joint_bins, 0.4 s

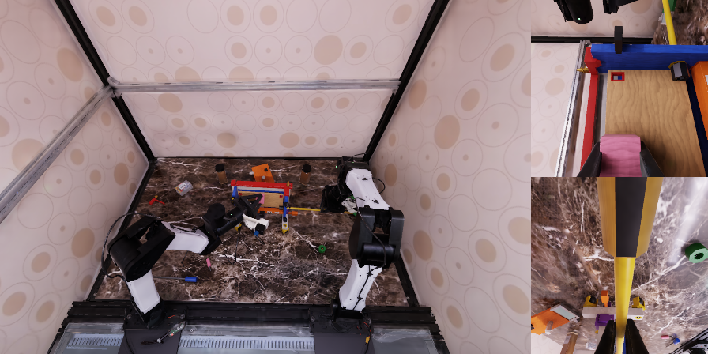R joints -4 107 90 -72 -17 88, 355 -280 123, 4 30 -95, -100 6 -2, 8. L joints -41 106 41 65 9 90, 358 -31 182, 66 -75 0, 0 -1 -100, 30. Camera -121 -72 885, 64 2 -77, 2 -100 -1

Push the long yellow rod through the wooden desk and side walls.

134 127 130 128 134 138 0 128 128 128 128 128 128 0
